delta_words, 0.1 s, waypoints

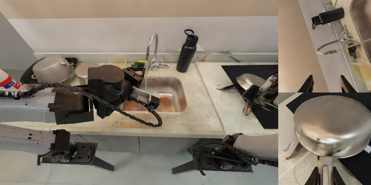R 533 453 325, 44 68 58, 73 11 -68, 26. L -3 285 303, 50 22 83, -33 94 -5, 44. Camera 712, -2 79 62, 100 2 0

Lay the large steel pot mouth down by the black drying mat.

R right 18 up 42 away 17 tipaway 6 ccw 1 tipright 6 close 26 L right 0 tipaway 0 open 1
